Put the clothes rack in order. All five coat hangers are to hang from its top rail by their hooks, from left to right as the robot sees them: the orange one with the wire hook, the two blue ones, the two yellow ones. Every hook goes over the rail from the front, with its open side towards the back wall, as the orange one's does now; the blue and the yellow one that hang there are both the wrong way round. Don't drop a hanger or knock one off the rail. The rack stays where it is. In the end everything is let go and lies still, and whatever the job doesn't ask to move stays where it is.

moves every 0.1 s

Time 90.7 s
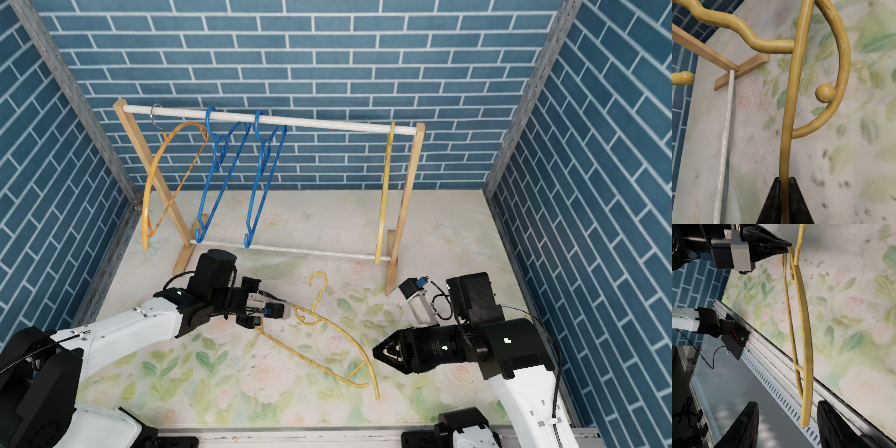C549 R519663317425564516564565540041 L472692357577557527488555417006

L504473505507502494495
L503474505507501494495
L503476505506501494495
L503481506504500495495
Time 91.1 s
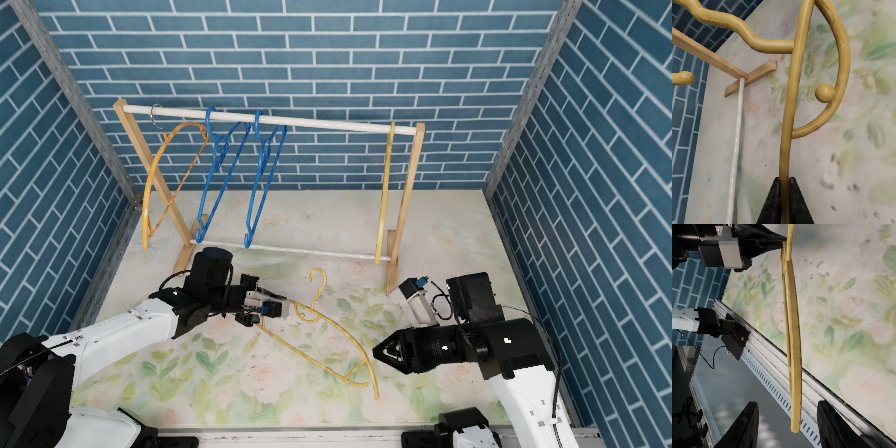C549 R519663317425564516564565540041 L472688357580553528489559420006

L502489505502500497495
L502494503
L501498502
hold
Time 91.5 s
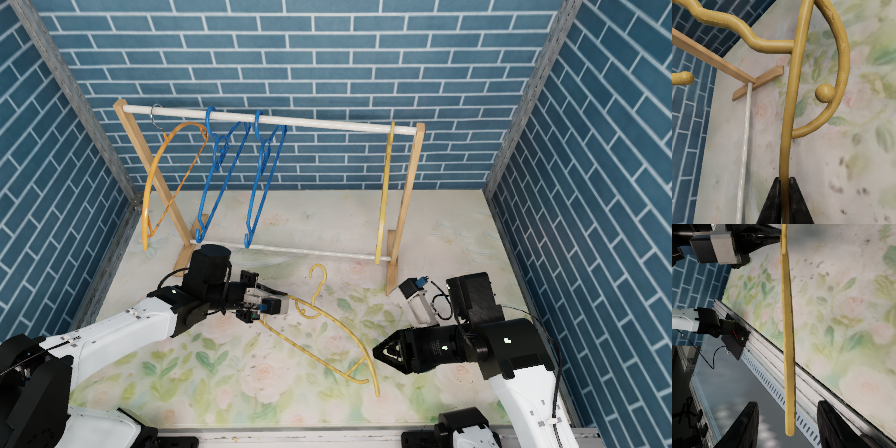C549 R519663317425564516564565540041 L473685358581551529490561421006

hold
hold
hold
hold
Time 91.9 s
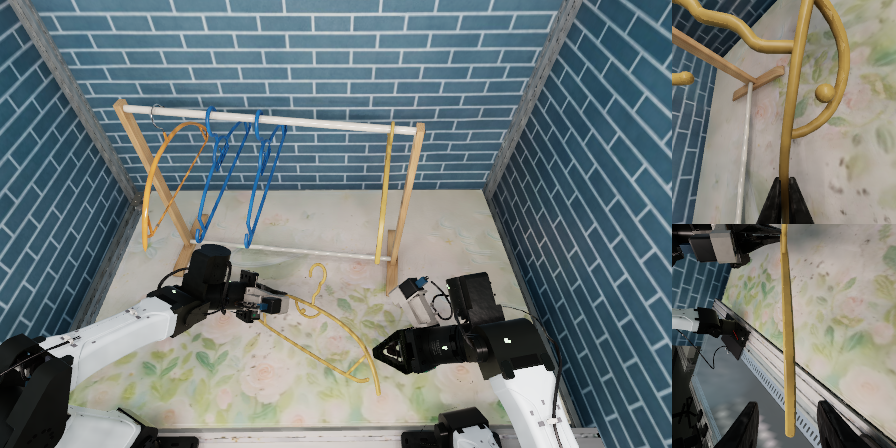C549 R519663317425564516564565540041 L473685358581551529490561421006

hold
R495504503
R491509505
R484515507500499500500
R481518511
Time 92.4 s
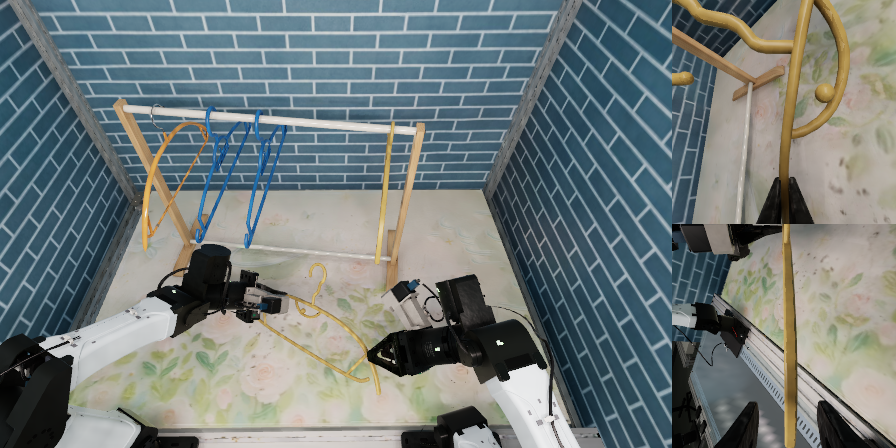C549 R516667316425564513563566542041 L473685358581551529490560421006

R480515513
R482512515502504501500
R488505514502505502485
R493500512502505502485
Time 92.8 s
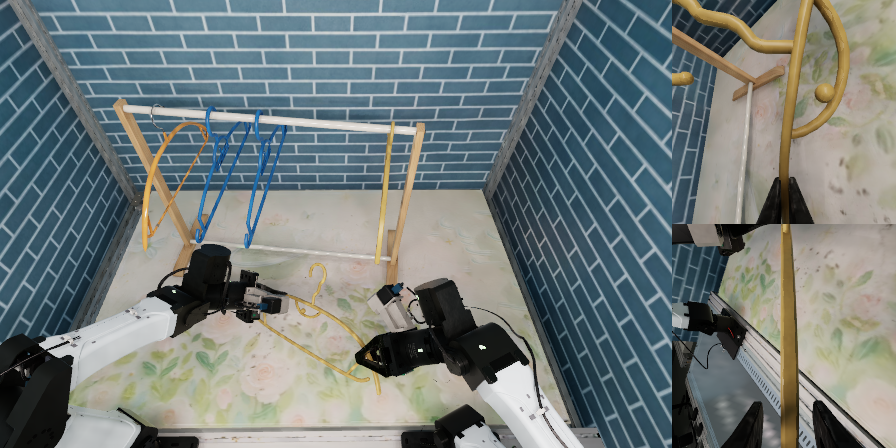C549 R511671318425564513563566542031 L473685358581551529490560421006

R497498509502504502492
R498498506502502501500
R498500504
R499500503
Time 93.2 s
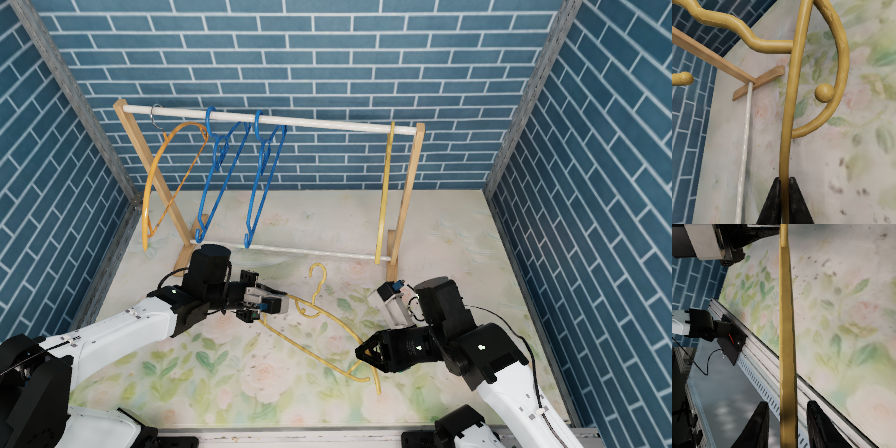C549 R511671320424564515563566541027 L473685358581551529490560421006

R499500502500501500473
R499500501500501500473
R499500501500500500490
R500500501500500500490
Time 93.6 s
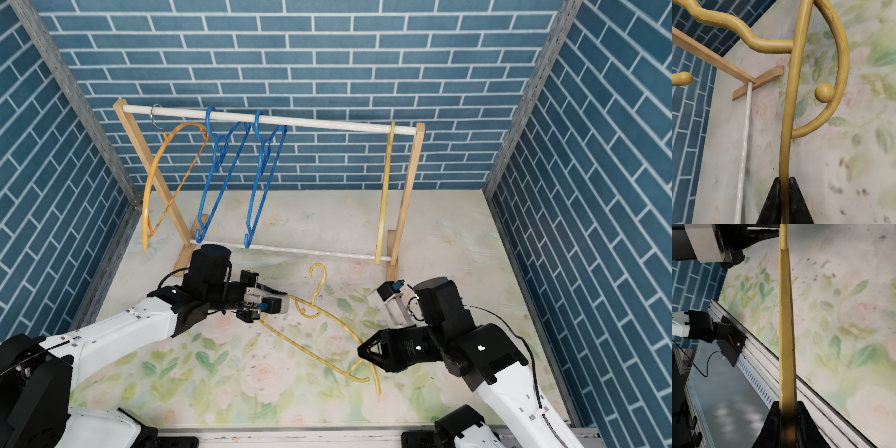C549 R510671320424564516564565541010 L473685358581551529490560421006

R500500501500500500490
L499500500500500501537
L499500500500500501537
L496498499500500501526
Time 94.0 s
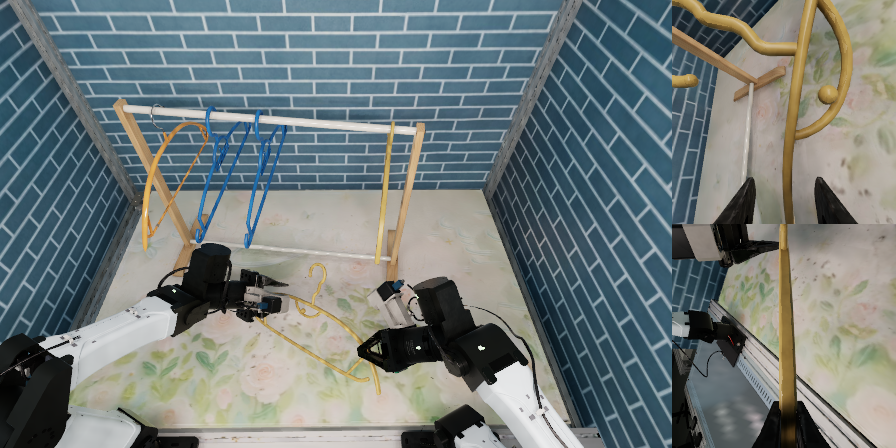C549 R510671320424564516564565541010 L473685359581550529490561421041

L492498496
L484494493
L476487490
R498493505503503498490 L473482486
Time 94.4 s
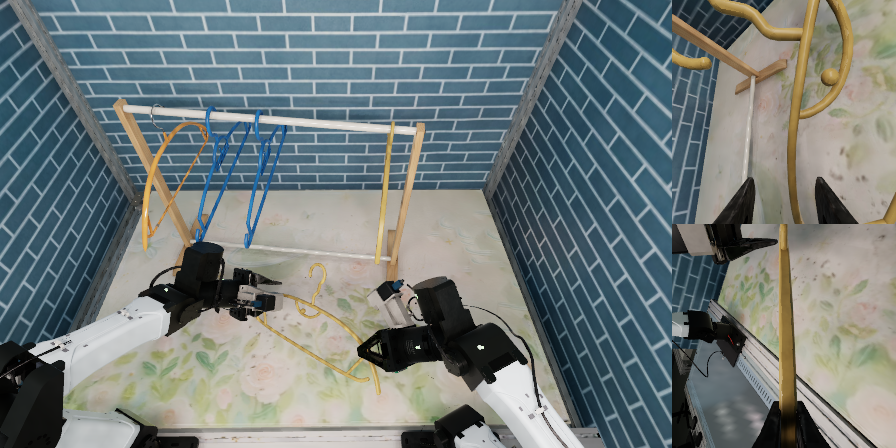C549 R510671320425564515564565541010 L469684359580552531492560421042

R496487511505505496490 L474482482
R493475520508510493490 L484490483498504500500
R491464529512514492490 L493496485498504500500
R490459534514518490490 L499500488498504500500
